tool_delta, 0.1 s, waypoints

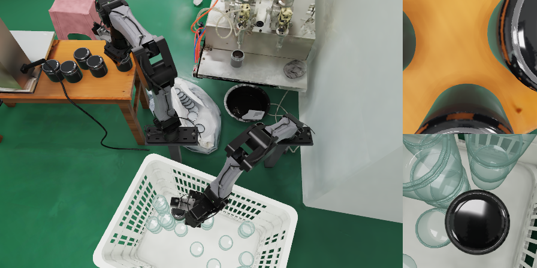R -56 1121 225, -52 85 7, 13 0 99, 86. L -304 791 735, -20 97 13, 51 -1 86, 62. Camera 1302, 0 89 46, 100 0 0

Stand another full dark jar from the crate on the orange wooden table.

R500500500500500500501 L501496495501502499495
